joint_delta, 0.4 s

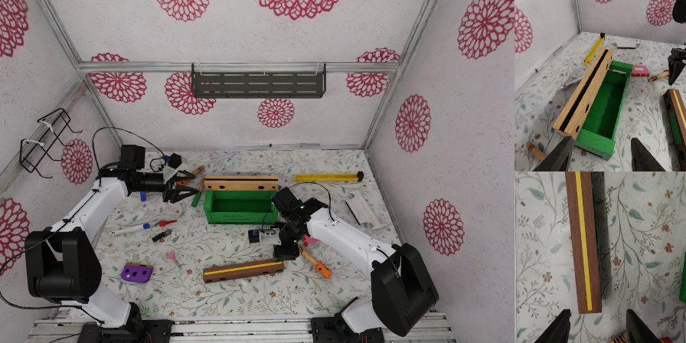R joints 33 85 59 -55 -20 -58, 203 -103 108, -4 37 -93, 100 5 -2, 53. L joints 0 95 76 -38 60 54, 374 150 234, 25 -87 -42, -96 -28 0, 57. Camera -117 -51 881, 64 0 -77, -1 -100 -1

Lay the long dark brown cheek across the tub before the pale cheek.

R521486473518520487501 L501497498502501497501
